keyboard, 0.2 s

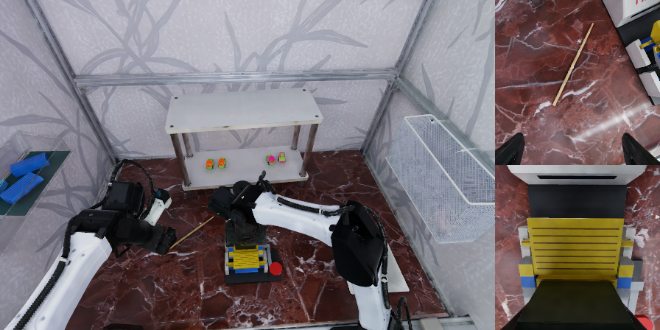R -8 726 380, -1 99 17, 100 0 5, 64. L -247 645 355, 17 89 42, 93 -1 -37, 87. Camera 828, 0 72 70, 100 0 0

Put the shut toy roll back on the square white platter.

R> d3 r11 s2 l1 x10
